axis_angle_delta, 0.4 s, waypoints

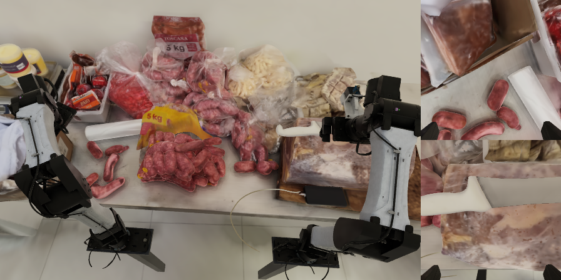R 275 -355 306, 43 0 -90, -1 -100 0, 94. L 294 533 227, 26 36 -89, 94 -32 15, 94. Camera -159 -8 914, 54 4 -84, 6 -100 0

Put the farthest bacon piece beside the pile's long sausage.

right rotation: 0.49 -0.38 0.79 0.1
left position: 1.1 5.1 1.6; rotation: -0.12 0.00 0.99 17.3; gripper: 9.5
